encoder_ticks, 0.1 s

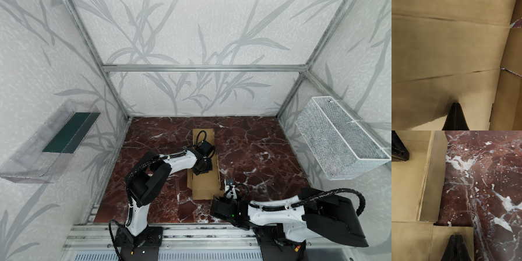R joints 75 89 30 -15 42 66, 174 -100 18, 69 0 -72, 3 -100 3, 0. L joints -41 115 72 -28 8 -46, 306 -4 16, 15 -33 -93, 2 -94 33, 0. Camera -49 60 798, 64 0 -77, -1 -100 0
2901,3056,2385,1872,2531,2802,0,1577,3356,2870,1734,2140,1526,0

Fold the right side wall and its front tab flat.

2892,3060,2359,1928,2519,2786,0,1580,3385,2860,1730,2141,1522,0
